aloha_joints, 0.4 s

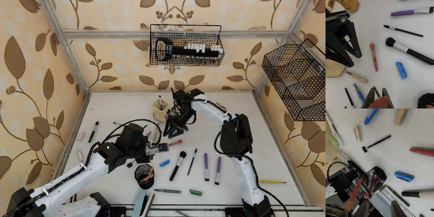R joints 31 133 121 -79 -45 19, 320 33 131, -39 60 -70, 6 -74 -67, 30. L joints -38 60 43 -27 13 50, 225 84 171, 42 -60 -68, -89 -11 -45, 11. Camera -141 44 857, 66 1 -75, 1 -100 -1
[-0.659, 1.049, 0.752, -0.465, 0.221, 0.864, 0.12, 0.549, 2.327, 2.119, -1.378, -0.792, 0.331, 0.32]

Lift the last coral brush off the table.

[-0.331, 0.909, 0.823, -1.029, 0.633, 1.090, 0.00, 0.635, 2.328, 2.165, -1.365, -0.333, -0.507, 0.32]
